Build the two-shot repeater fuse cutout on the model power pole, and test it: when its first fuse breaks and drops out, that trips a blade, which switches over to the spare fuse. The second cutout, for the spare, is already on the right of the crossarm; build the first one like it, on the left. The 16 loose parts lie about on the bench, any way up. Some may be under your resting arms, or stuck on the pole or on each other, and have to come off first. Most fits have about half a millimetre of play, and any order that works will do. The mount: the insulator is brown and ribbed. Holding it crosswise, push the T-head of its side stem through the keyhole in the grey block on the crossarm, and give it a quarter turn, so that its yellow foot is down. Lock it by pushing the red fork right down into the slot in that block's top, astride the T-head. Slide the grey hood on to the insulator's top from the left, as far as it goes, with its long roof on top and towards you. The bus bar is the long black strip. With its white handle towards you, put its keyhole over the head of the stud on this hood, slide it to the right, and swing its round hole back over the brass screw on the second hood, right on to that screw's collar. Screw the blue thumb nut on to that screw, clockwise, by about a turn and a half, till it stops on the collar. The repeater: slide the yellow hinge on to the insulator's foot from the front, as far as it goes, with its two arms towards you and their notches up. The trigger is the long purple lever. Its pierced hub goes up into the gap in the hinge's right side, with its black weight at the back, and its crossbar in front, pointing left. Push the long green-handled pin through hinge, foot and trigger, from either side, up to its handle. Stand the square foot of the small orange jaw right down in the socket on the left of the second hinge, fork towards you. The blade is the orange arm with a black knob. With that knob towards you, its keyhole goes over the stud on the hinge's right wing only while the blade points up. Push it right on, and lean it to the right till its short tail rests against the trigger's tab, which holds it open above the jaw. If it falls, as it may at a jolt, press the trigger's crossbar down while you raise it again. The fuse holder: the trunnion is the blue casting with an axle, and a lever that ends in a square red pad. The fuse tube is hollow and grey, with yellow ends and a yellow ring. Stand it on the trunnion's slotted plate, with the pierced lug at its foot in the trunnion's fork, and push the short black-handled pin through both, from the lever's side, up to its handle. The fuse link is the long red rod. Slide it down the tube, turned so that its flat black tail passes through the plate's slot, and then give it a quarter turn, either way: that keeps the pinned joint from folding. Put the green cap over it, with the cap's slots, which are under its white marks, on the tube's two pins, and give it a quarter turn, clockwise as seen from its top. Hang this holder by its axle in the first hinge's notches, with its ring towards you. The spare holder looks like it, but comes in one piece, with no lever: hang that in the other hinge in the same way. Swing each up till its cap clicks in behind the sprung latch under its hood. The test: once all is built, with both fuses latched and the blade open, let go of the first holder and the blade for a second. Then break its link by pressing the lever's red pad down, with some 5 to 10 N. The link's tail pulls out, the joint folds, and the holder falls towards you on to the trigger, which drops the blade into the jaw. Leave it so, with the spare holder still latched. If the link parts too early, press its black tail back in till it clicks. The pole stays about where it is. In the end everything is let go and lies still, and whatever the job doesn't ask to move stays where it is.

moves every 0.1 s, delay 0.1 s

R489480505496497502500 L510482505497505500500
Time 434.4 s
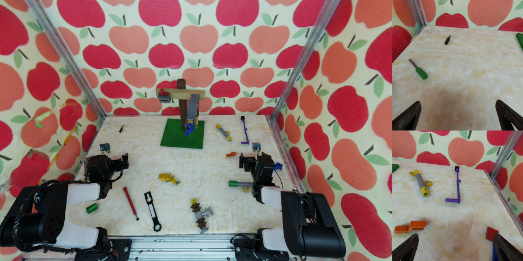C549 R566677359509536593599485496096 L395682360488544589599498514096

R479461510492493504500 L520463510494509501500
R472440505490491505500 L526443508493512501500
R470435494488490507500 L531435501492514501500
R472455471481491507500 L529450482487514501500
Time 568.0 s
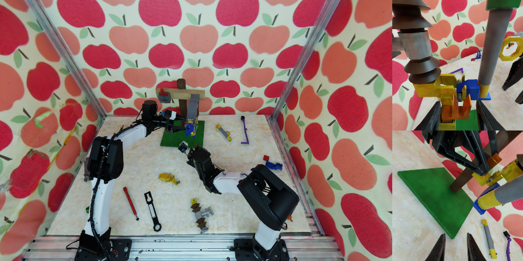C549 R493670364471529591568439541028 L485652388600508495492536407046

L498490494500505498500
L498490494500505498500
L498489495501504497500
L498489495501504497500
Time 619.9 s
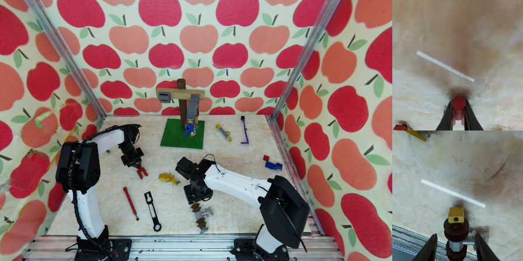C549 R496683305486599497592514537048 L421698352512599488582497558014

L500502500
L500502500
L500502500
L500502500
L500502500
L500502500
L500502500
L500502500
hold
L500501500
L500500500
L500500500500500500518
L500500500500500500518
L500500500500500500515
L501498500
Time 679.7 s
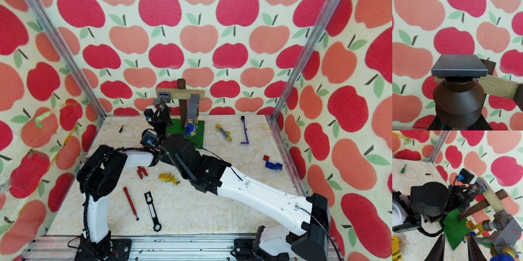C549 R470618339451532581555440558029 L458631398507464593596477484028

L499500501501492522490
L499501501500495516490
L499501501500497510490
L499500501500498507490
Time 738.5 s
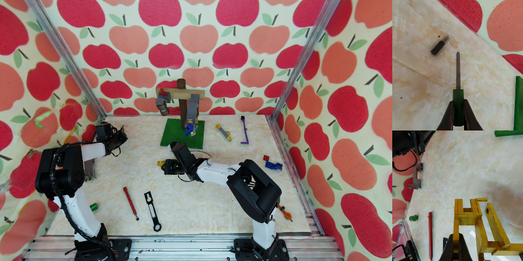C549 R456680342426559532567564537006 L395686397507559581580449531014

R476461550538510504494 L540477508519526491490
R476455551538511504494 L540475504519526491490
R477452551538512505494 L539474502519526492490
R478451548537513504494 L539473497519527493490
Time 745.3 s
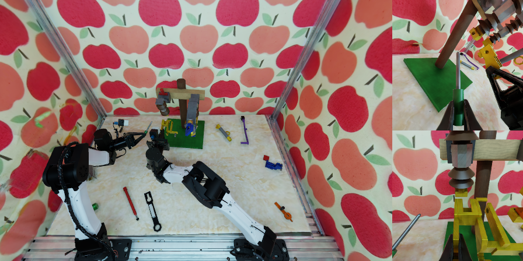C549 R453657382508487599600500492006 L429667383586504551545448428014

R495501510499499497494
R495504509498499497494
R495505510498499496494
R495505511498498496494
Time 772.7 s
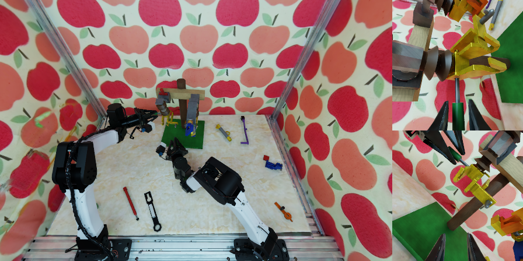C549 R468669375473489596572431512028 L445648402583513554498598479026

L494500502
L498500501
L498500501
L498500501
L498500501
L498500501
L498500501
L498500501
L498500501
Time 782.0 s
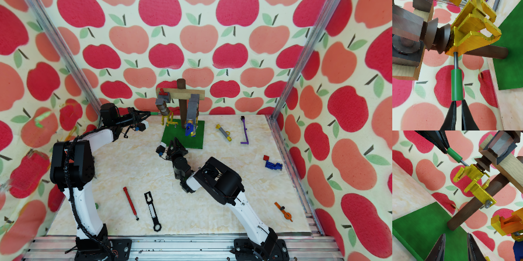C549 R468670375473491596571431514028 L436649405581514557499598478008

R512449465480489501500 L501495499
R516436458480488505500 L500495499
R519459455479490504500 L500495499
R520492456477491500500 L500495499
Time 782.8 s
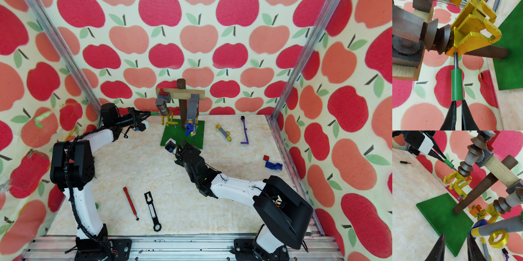C549 R481650354460521589569442544028 L436649405581514557499598478008

R530508464483497500500 L500495499
R522502473487498501500 L500496499
R523507474487499502500 L500496499
R527516474485500501500 L500498499
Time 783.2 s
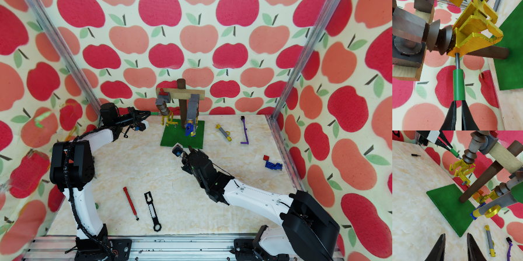C549 R488650346458531585568448552028 L437648405581513557499598479008

R534520471483500500500
R537517488484504503500
R536518505485508504500
R532523515486509504500
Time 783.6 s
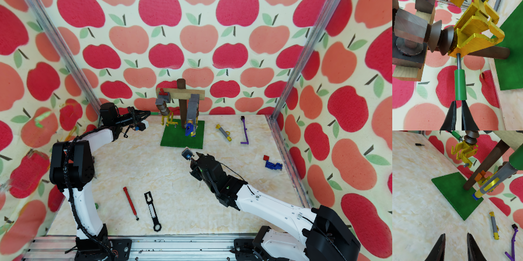C549 R499654342461542582571457555028 L437648405581513557499598479008

R527525520488509504500
R523522525491508505500
R521518531494508505500
R512506523497505505500
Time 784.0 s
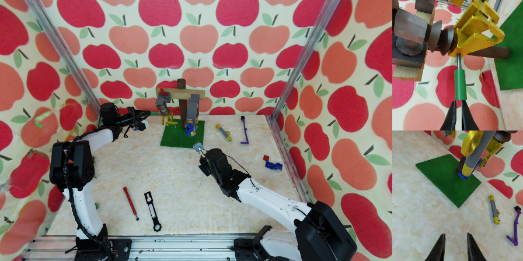C549 R509664350471552580578464551028 L437648405581513557499598479008

R511499525500505507500
R512493529502506508500
R519495537502508509500
R513494529502506507500
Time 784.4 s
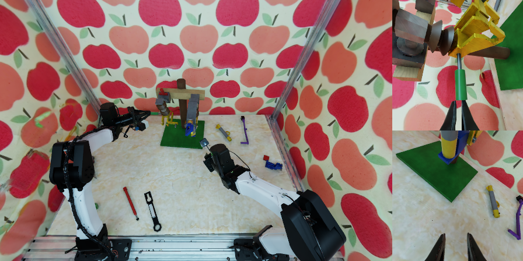C549 R515669358477555580583468546028 L437648405581513557499598479008

R513495527502505507500
R515495528502506507500
R523498534502508508500
R517496526502506507500
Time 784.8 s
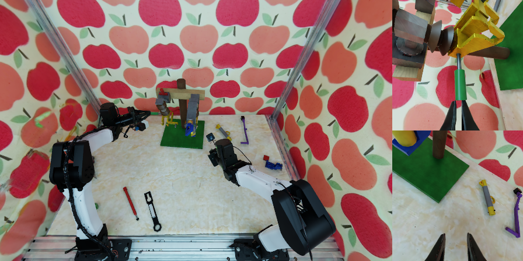C549 R522673365482556581588472539028 L437648405581513557499598479008

R517495524501505507500
R519494526501505507500
R527496531500507507500
R521497524500506506500
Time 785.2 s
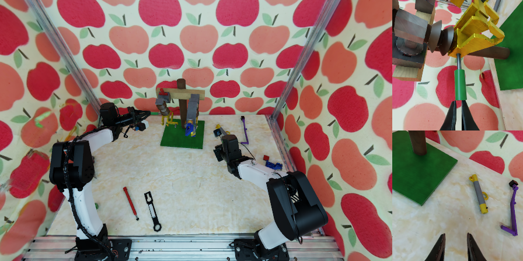C549 R531675373487558581592476532028 L437648405581513557499598479008

R521498520499505506500
R523498520498505507500
R531501524497507507500
R524501518497506506500
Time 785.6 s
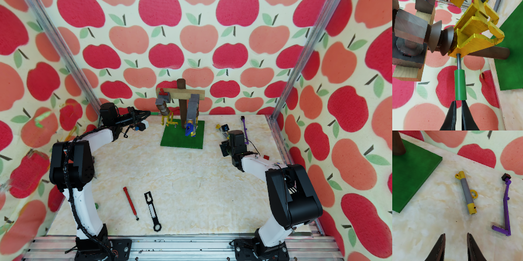C549 R538677378490559580594480526028 L437648405581513557499598479008

R523504514496505506500
R525504513495505507500
R533506517494507507500
R527503513496506506500
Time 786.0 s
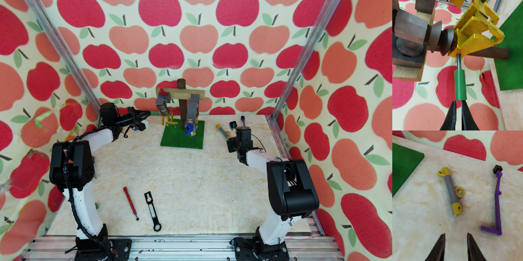C549 R547679383494562578597485519028 L437648405581513557499598479008

R526505510495506506500
R527506508495506507500
R534507512494507508500
R528505508496506507500
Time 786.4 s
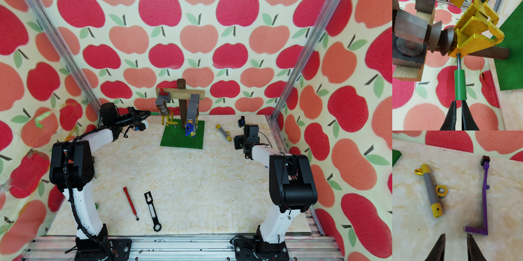C549 R559682387498566575599491510028 L437648405581513557499598479008

R525506506496505507500
R521506505496504507500
R522506507496504507500
R523505506497504506500
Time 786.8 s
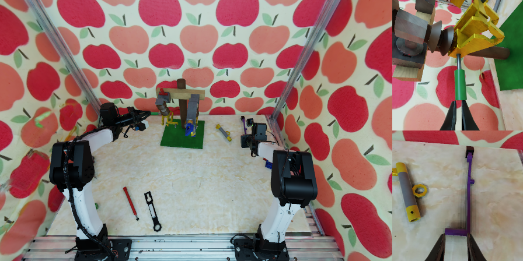C549 R568685389500569572600496503028 L437648405581513557499598479008

R517503504497503505500
R507503506498501504500
R500503508499500503500
R498504509
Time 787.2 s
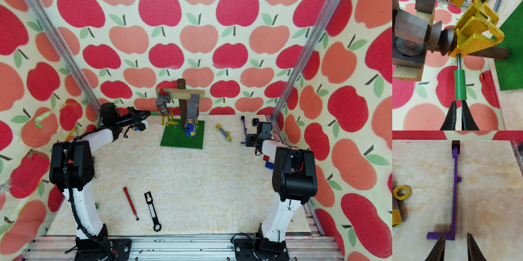C549 R573687391501571571600499500028 L437648405581513557499598479008

R498505509
R497503510
R497501511
R497500511502499502500
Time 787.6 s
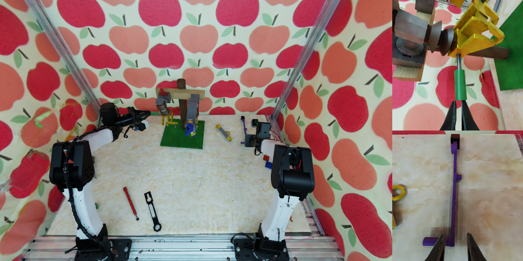C549 R573690392501572569600499499028 L437648405581513557499598479008

R498497510503499501500
R498495509503499501500
R498493508503499501500
R498493507503499501500
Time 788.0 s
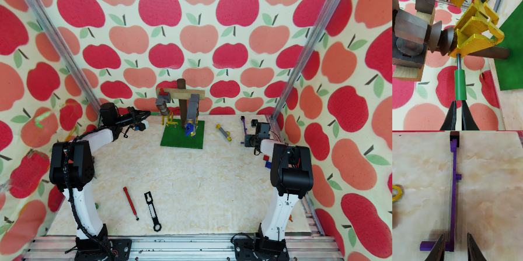C549 R573691392501572569600500499028 L437648405581513557499598479008

R498493507503499501500
R498493507503499501500
R498494507502499501500
R498494506
R498494506502499501500
R498494506
R498494506
R498494506
R498494506
R498494506
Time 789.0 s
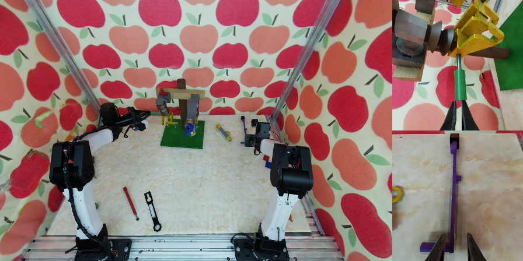C549 R573691393501572569600499499028 L437648405581513557499598479008

R498496504
R498499502
R498501500
hold
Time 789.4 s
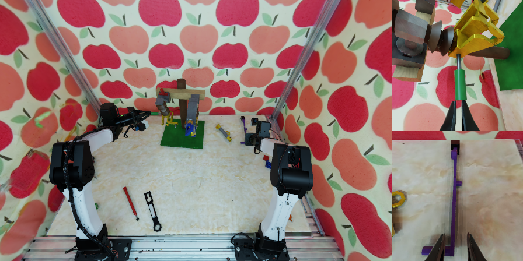C549 R573690394501571571600500499028 L437648405581513557499598479008

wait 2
R496505504
R493509509500501500500
R494513513
R496513513
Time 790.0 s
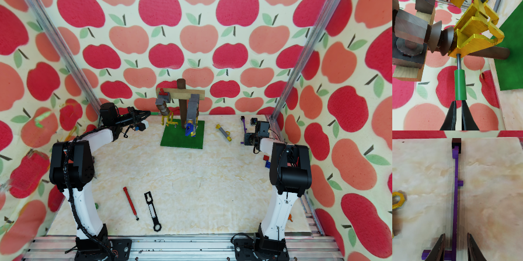C549 R571692396499572570600501500028 L437648405581513557499598479008

R501508512
R503504510502502499500
R503502510502502498500
R503502509502502498500
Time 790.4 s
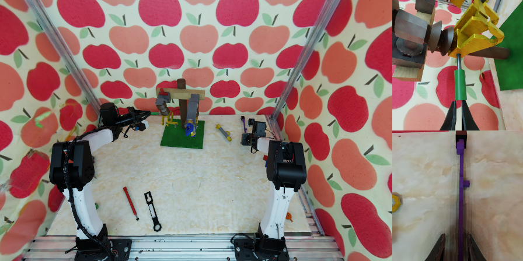C549 R571696399499572569600502500028 L437648405581513557499598479008

R503504509
R502505508
R502504508
R502501506
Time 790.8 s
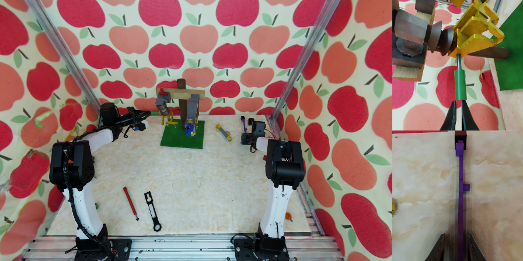C549 R571698401499572570600502500028 L437648405581513557499598479008

R502499504
R502498502
R502499502
R502499502
R502499502
R502499502
R502499502
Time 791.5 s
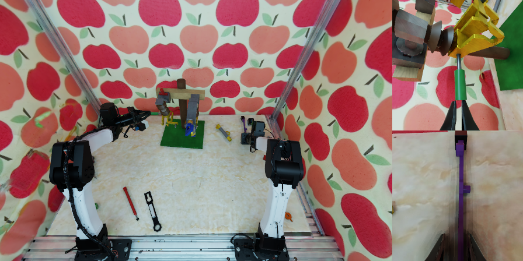C549 R571698402499572570600502500028 L437648405581513557499598479008

R502499501
R502499501
hold
hold
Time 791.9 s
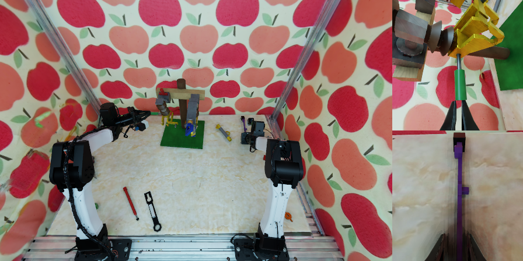C549 R571698402500571570600501499028 L437648404581513557499598479008

hold
R500500500500500500472
R500500500500500500472
R500500500500500500489
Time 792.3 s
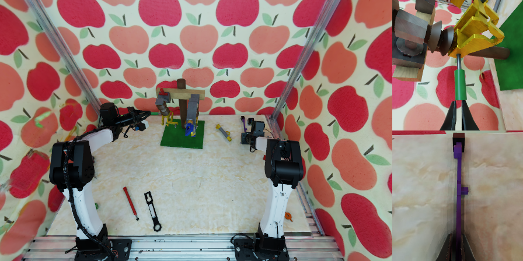C549 R572698402501571570600500498006 L437648404581513557499598479008

R499500500500499500495
R499500500500499500495
R499500500500499500495
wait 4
R500486500
R502472499
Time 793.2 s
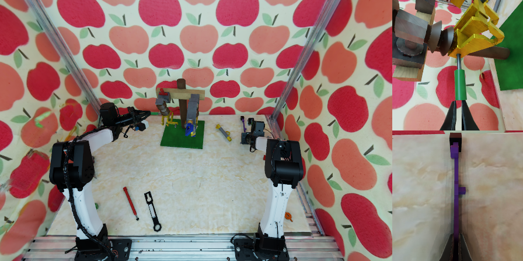C549 R572698402501571570600500498006 L437648404581513557499598479008

R497460498
R491449496501500499495
R480445491503500496495
R470444490505500494495
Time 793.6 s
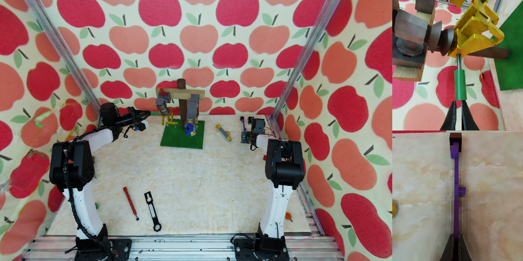C549 R569693400501574567600499499006 L437648404581513557499598479008

R465448488505500492495
R476463487504502494495
R482471481502504494495
R484474476502505493495
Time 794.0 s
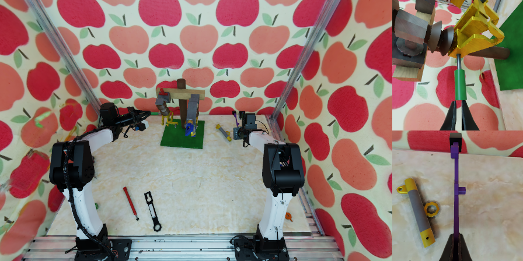C549 R556682398501572570600494504006 L437648404581513557499598479008

R481469473502505492495
R484467480504504494495
R483463480506504494495
R485465476507505493495
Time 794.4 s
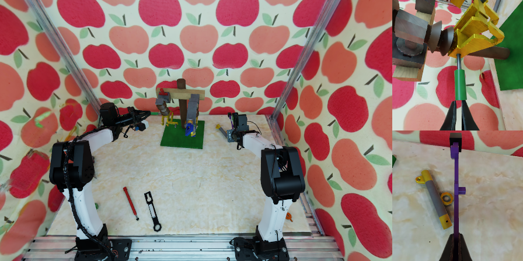C549 R547677392505572569599487505006 L437648404581513557499598479008

R484466470506505492495
R488470476506505493495
R489468476507505494495
R492468473507506494495
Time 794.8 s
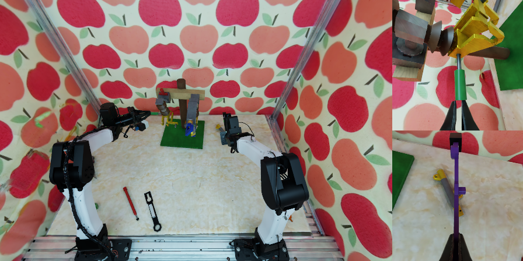C549 R539672385509570571598481506006 L437648404581513557499598479008

R490467467507506493495
R493470473507505494495
R493469473507505494495
R496470470507506494495
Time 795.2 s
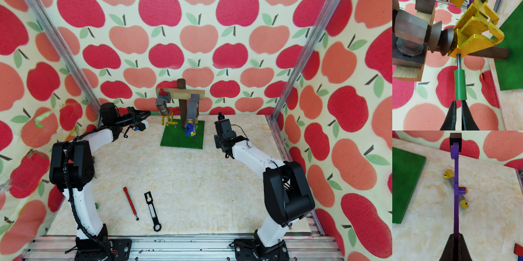C549 R532666377512567574597475507006 L437648404581513557499598479008

R494470463508506494495
R497473469507505495495
R497472470507505497495
R498472470507506498495
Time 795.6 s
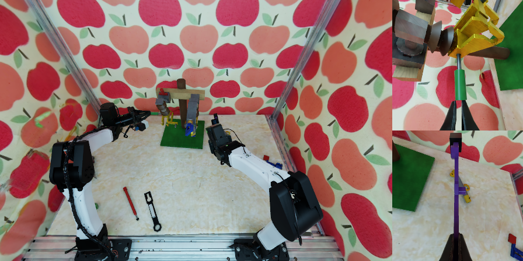C549 R526661368514563576595471507006 L437648404581513557499598479008

R496471464506506498495
R498475469506505499495
R500475469505505500495
R501476467504506501495
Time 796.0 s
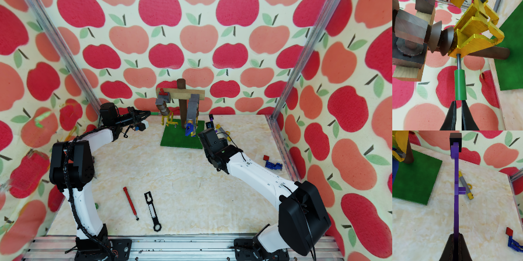C549 R520655359512561578595471508006 L437648404581513557499598479008

R499474462504506501495
R499476469504505501495
R501475469503505503495
R502474467503506506495
